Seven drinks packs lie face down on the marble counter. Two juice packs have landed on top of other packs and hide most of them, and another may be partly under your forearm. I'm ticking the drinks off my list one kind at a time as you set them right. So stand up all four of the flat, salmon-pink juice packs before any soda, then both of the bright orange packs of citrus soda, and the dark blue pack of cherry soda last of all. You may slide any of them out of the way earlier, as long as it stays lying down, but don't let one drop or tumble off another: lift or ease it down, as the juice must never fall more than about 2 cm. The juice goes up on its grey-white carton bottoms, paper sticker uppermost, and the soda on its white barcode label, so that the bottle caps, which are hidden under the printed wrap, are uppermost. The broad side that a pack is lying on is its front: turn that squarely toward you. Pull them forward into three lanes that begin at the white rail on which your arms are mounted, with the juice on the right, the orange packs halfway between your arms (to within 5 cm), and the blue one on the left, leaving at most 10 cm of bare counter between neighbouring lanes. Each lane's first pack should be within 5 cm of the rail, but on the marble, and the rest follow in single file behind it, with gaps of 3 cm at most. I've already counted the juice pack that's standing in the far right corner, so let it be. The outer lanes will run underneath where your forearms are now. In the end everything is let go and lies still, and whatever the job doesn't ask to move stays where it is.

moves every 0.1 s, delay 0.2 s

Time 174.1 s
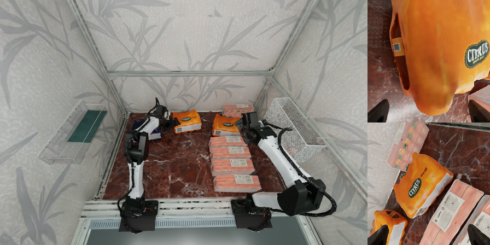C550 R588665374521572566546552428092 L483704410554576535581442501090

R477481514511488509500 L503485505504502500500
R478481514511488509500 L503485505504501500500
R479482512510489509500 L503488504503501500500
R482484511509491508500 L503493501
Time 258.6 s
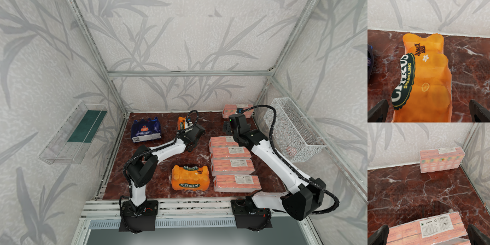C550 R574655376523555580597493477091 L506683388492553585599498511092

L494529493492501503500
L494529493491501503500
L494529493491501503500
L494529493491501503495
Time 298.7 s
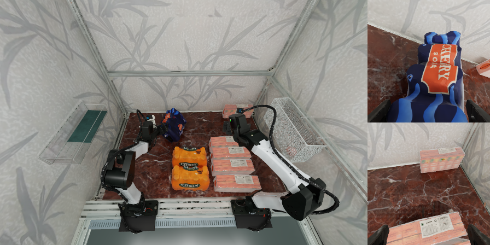C550 R574655376523555580597493477091 L464686401530540587586449493084

L503554485484481526490
L501554487484479526490
L499556489484477525490
L496556491484476525490
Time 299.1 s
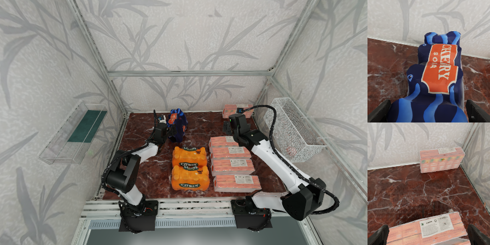C550 R574655376523555580597493477091 L476684398515540591596474496084

L495556493484475524490
L492556494485474524490
L489556495486474524490
L487554496488474525490
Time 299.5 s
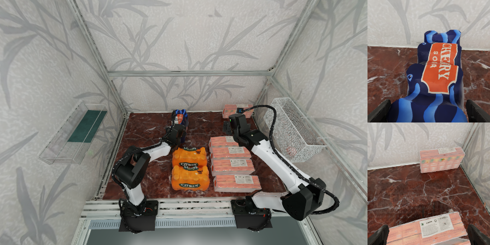C550 R574655376523555580597493477091 L488685397497540592600499504084

L485552492488470523490
L485550485487468524490
L478550481485473522490
L470550479484479521490
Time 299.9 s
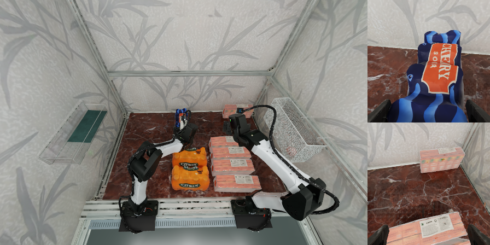C550 R574655376523555580597493477091 L496686400476536590597506523084

L463550479483486520490
L462550481483489521490
L462549482483490521490
L463549483483490521490
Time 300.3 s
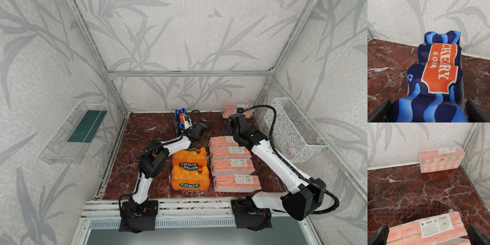C550 R574655376523555580597493477091 L499686399465536586593505535084

L473529494490492511490
L483508504498493501490
L482509504497493502490
L482510503497493502490
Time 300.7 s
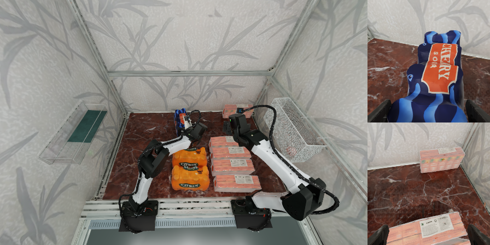C550 R574655376523555580597493477091 L499686399465537586593505536084

L482511503497493502490
L482511503497493502490
L482511503497493502490
L482511503497493502490
L482511502497493503490
L483511502497494503490
L483510502498494503490
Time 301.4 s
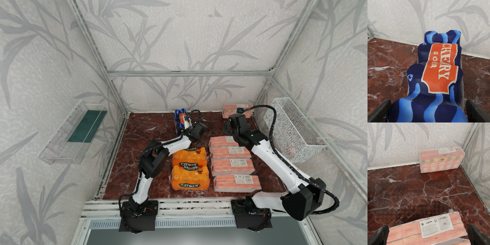C550 R574655376523555580597493477091 L499686399465537586593505536084

L484510501498495503490
L485510501498495503490
L485510501498496503490
L485509501499496503490
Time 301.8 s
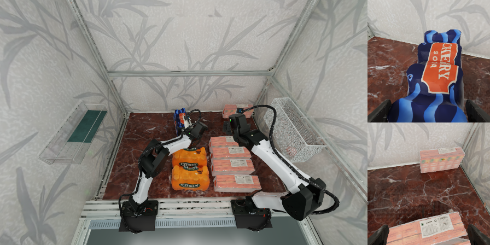C550 R574655376523555580597493477091 L498686399464538585593505537084

L486510501499496504490
L485510501498496504490
L493505500499498502490
L500500500500500500490
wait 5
L499500500500500500514
hold
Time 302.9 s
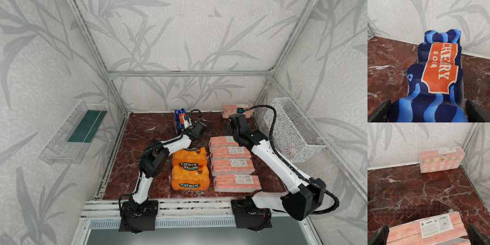C550 R574655376523555580597493477091 L498686399464538585593505537084

hold
L500500500500500500493
L500500500500500500492
L501500500500500500495
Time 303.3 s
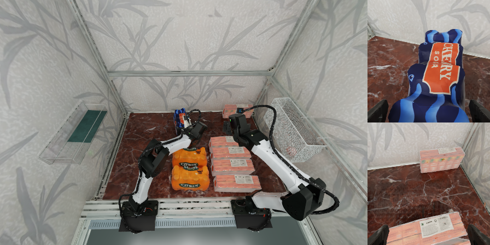C550 R574655376523555580597493477091 L498686399463539585593505538091

hold
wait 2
L502495497500500500505
L503490494500500500505
L506480488
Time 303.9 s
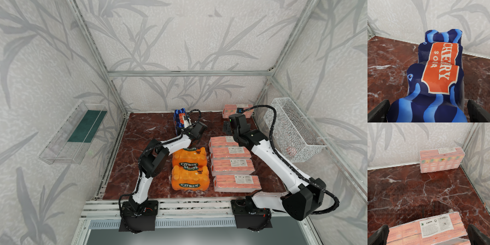C550 R574655376523555580597493477091 L498686399463539585592505538088

L510470482
R487504506497497500500 L496460485500500498500
R475508512495493501500 L482450488500500495500
R456513520492489501500 L460446493498499493500
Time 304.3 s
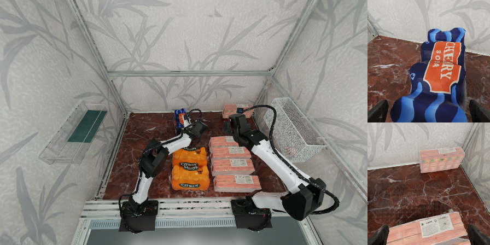C550 R574655376523555580597493477091 L497685398461541583592509539092

R442517523491485501500 L441444500497497492500
R434518523491484502500 L429453502496496491500
R432518522492484502500 L437469500493500491500
R432517521494486503500 L449482495492503490500
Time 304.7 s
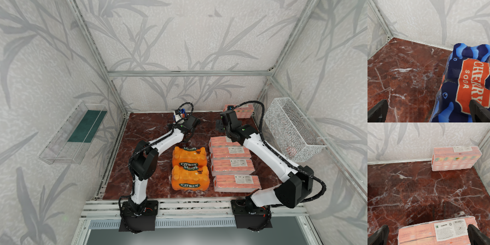C550 R561659382516560579599491487091 L479673398454545577588511547092

R432516521495487503500 L454485496493504489500
R432516521497488504500 L454482495496503488500
R431516522499489505500 L453478495499503487500
R431516522501490506500 L454475494503502488500
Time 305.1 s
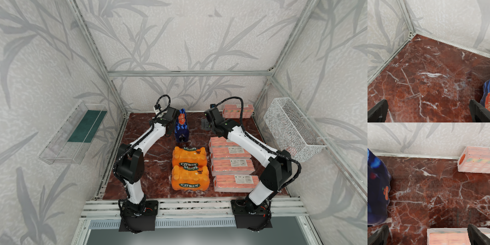C550 R540664390503565576600492502091 L451670397447554565582514555092

R429515523503490507500 L455474494506502488500
R429516525505491508500 L457473494509502489500
R429519527506492508500 L458472495511502490500
R437523525506494506500 L469471499513503492500
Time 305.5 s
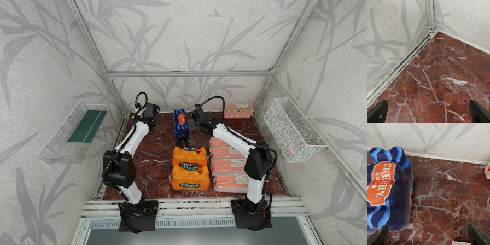C550 R519671396494565576599495513091 L425667392443560556576512564092

R446527523505496504500 L480469504515504493500
R465517515504498503500 L501472511515508494500
R481505509504499503500 L514475514515510495500
R492495505503500503500 L522476516514510496500
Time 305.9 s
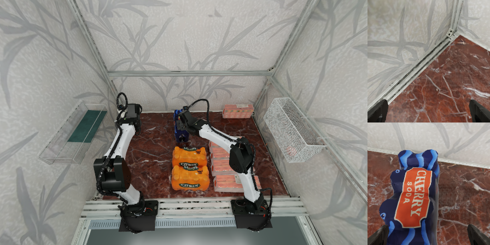C550 R501681403487562577598498519091 L407665387441562551570509571092

R495496504 L523475516514510496500
R496497503 L522474516514509496500
R496497503 L522474516514509496500
R496498503 L518475515513507497500
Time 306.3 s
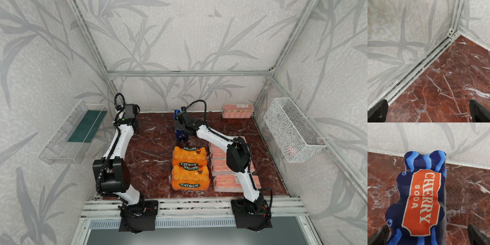C550 R499682404485561578598499519091 L406665386442563552571508570092

R497499502 L515481513511506498500
R498502501 L510490511507504499500
R499504500 L504496507504502499500
R499504500 L501499503
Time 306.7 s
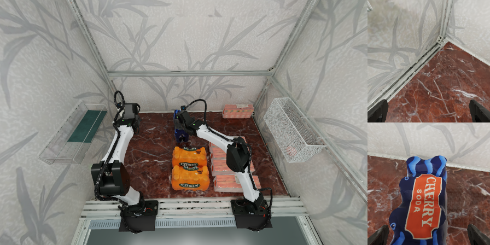C550 R498680405484559579598500519091 L410659389447559561575499566092

R499502499
L499502500
L499502499
L499502499
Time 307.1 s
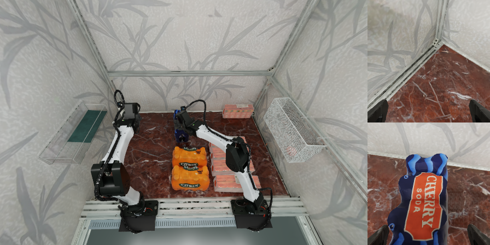C550 R498681405485560579598500519091 L411658390448557563576497565092

L499502499
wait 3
R496500498500504500500
R490500496500507500500
R490503496500508499500
R495510494498507498500
R504516495496505497500
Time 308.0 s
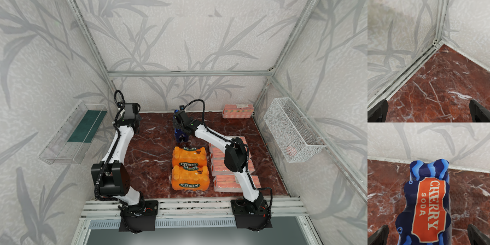C550 R495678405486557581599501516091 L411659390448558563576497565092

R509515499496504497500
R508517500497503497500
R507522500498502497500
R507526500498502497500
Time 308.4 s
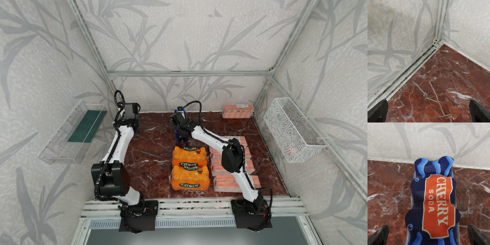C550 R493679404489558581599501513091 L411659390448558563576497565092

R506530500498501497500
R506527500497501498500
R505523501
R505521501
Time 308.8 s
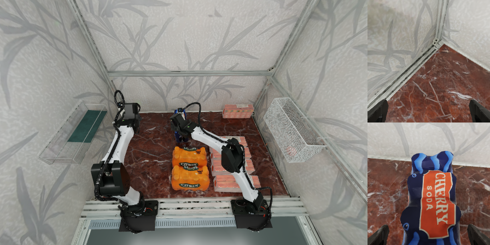C550 R493683404490558581599500512091 L411659390448558563576497565092

R505525500
R506525500497501498500
R506524500498501498500
R505524499497500498500
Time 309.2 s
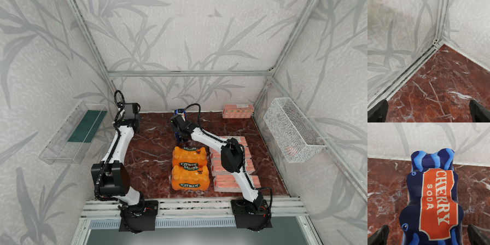C550 R493684404490557581599501512091 L411659390448558563576497565092

R505524499497500498500
R505521499496500498500
R504521498496500498500
R504521498496499498500
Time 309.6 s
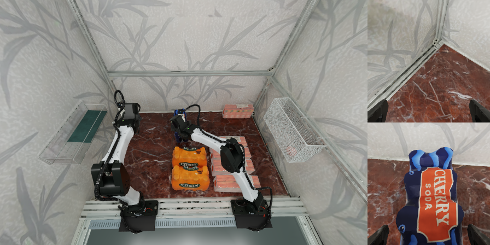C550 R494686404491556582599500511091 L411659390448558563576497565092

R504521498496499498500
R504519498496499498500
R501514497496499498500
R500511498497499499500
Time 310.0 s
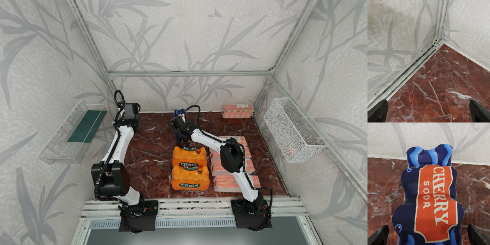C550 R494687404491557582599500511091 L411659390448558563576497565092

R500511497497499499500
R500510498497499499500
R501510498497499499492
R500509498497499499492
R500509497498499499493
R500509497498499499495
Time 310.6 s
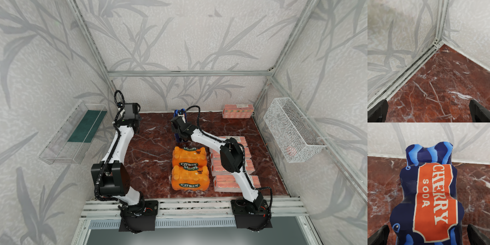C550 R494688404491557582599500511090 L411659390448558563576497565092

R500509497498499499495
R500509498498499499495
R500508498498499499490
R500509498
R500508498
R500508497
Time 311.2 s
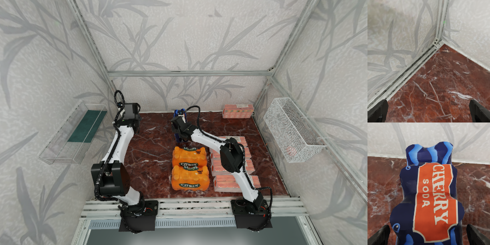C550 R494688404491557582599500511088 L411659390448558563576497565092

R500508497
R500508497
R500508498
R500508498
R500508497
R500508497
R500508497
R501508498
R501508498
R477507481496483501490
R453505465494466503490
R448503459494457503490
R442502453493450503490
R440501448494447503490
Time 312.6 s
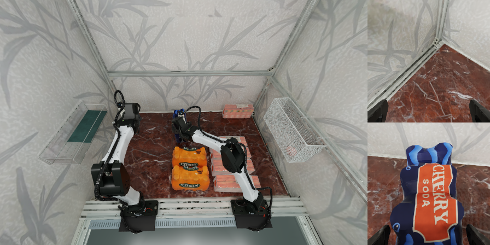C550 R494688404486556582599500517088 L411659390448558563576497565092

R440501445494446503490
R439500440494446503490
R439500437494446502490
R440500433494447502490
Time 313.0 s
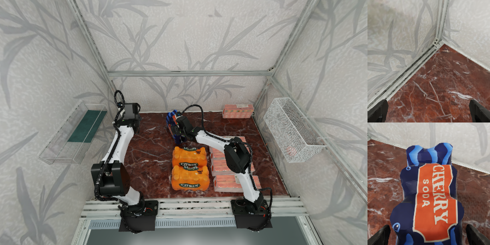C550 R488688401463556575590500544088 L411659390448558563576497565092

R441500430494447502490
R442500428494449502490
R444499427494450502490
R446499426494452502490
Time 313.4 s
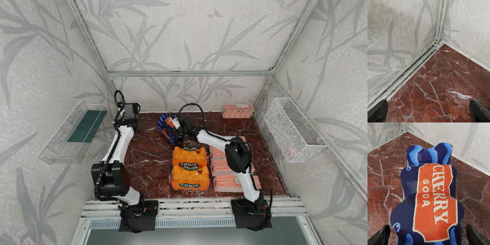C550 R480688395442556559571500570088 L411659390448558563576497565092

R447499426494454502490
R450499424494457502490
R451499422493459501490
R453499419493461501490
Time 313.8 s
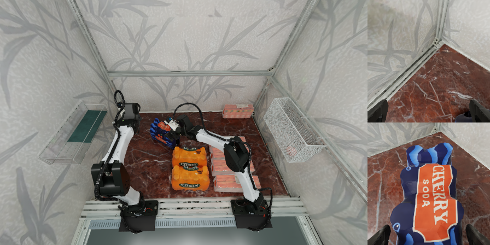C550 R472688388428556541549500587087 L411659390448558563576497565092

R454500416493462501490
R457500414493464501490
R459500412492465500490
R463501412492467500490
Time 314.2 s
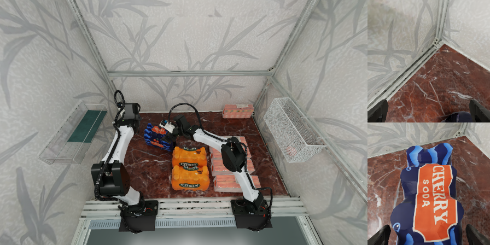C550 R465688381421556526531500595087 L411659390448558563576497565092

R467501412491469499490
R472502413491472499490
R476502413491474498490
R479503413491476498490
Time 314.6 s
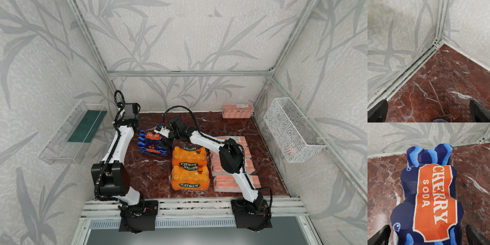C550 R458688370418555513516500599087 L411659390448558563576497565092

R483504412491477497490
R486505410490478497490
R489505409490479496490
R491505408490480495490
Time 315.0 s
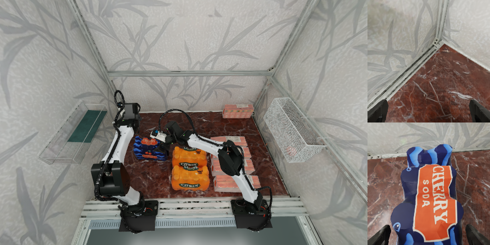C550 R453688361416555507508500600087 L411659390448558563576497565092

R492506409490481495490
R494506411491482495490
R496506414491484494490
R499506416491485493490
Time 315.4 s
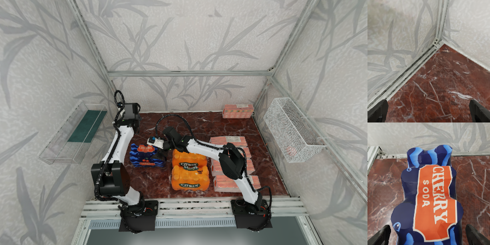C550 R451688349416554501501500600087 L411659390448558563576497565092

R500507419491487493490
R502507420491488493490
R503507421491489493490
R503507422491489493490
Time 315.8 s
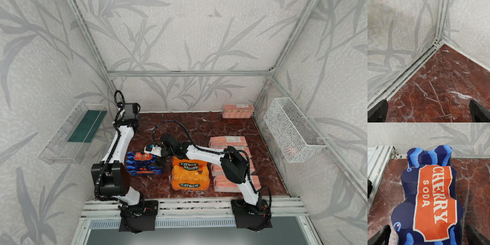C550 R449688336416554497496500600087 L411659390448558563576497565092

R504507422492489493490
R504507422492488493490
R505506421492488493490
R505506421492488493490
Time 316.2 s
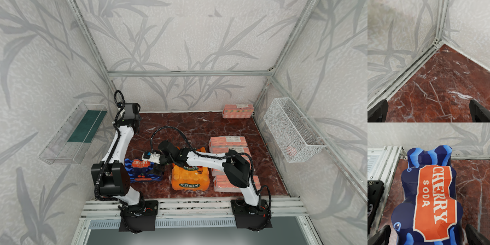C550 R448688326416554496496501600086 L411659390448558563576497565092

R506506422492488493490
R507506430492488493490
R508506439492489493490
R509506449493489493490
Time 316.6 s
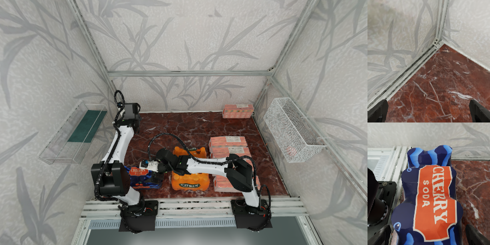C550 R447688315416554495494501600086 L411659390448558563576497565092

R510506456493490493490
R510506467494494493490
R510506475495497493490
R511505493497503493490
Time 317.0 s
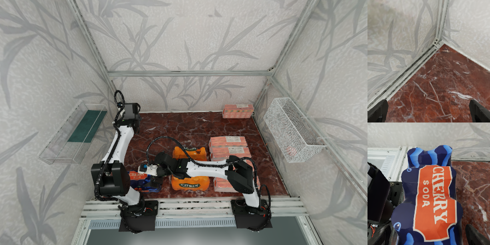C550 R447688311416554494493501600086 L411659390448558563576497565092

R512505510500510493490
R512505509500509493490
R512505507500509493490
R512505506499508493490
R512505506499508493490
R512505506499508493490
R512504506499508493490
R512505506499508493490
R512505506499508493490
R514504532503518496490
R515502559506527498490
R514502556506526498490
R514502552506525497490
R514502550506523496490
R515502549506522496490
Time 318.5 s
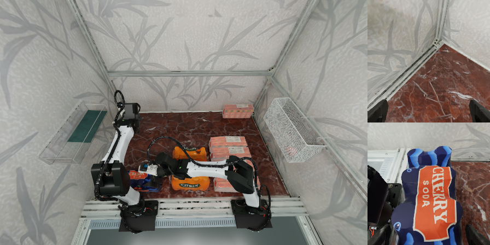C550 R447688312415553495495501600086 L411659390448558563576497565092

R512502539505518496490
R510502530504514496490
R507501515503508497490
R504500499501502498490
R504500500501502498490
R504500502501503498490
R505501505501504497490
R505501505501504497490
R505500505501504497490
R505500505501504497490
R505500506501504498490
R505501506501504497490
R502500503500502499490
R500500499500500500490
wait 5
R500500500500500500514
R500500500500500500506
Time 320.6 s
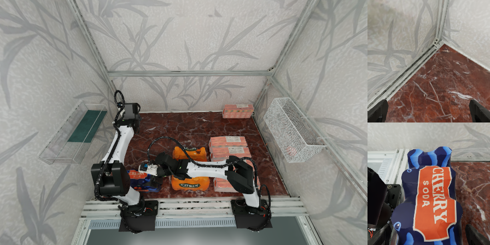C550 R447688312415552496496501600086 L411659390448558563576497565092

hold
R501498500
R501497501
R501498501
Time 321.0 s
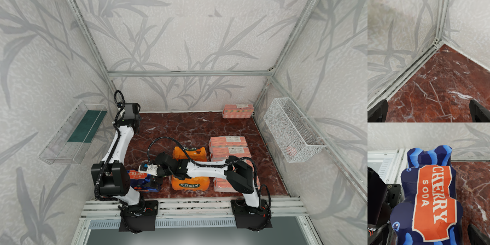C550 R447688312415552496496502600091 L411659390448558563576497565092

R505491501
R509485501
R517472501
R526460501
R538445502
R545430504
R530434504503499506500
R530432506504499507500
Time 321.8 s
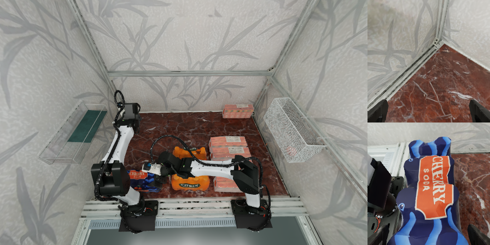C550 R454685312418557495497505600091 L411659390448558563576497565092

R534436505504499506500
R527447505504499505500
R517451504505499507500
R506461501506498508500
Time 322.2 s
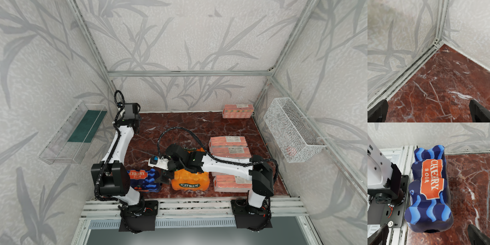C550 R464673313419558494498507600091 L411659390448558563576497565092

R501468501506498507500
R499466502506499508500
R499465502506499509500
R498465502506499509500
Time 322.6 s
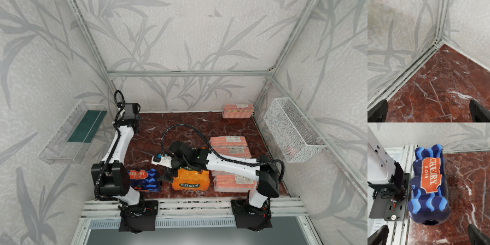C550 R467671314419559494497507600091 L411659390448558563576497565092

R498467502505500509500
R497476502504500507500
R497488502502500504500
R497498502
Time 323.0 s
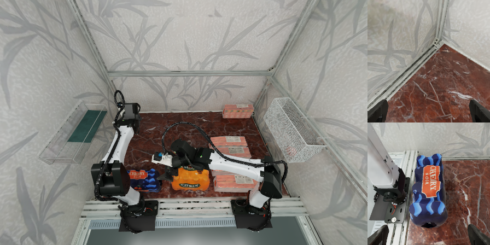C550 R468664314416555495496503600091 L411659390448558563576497565092

R497502502
R498503502
R498503501
R498504501
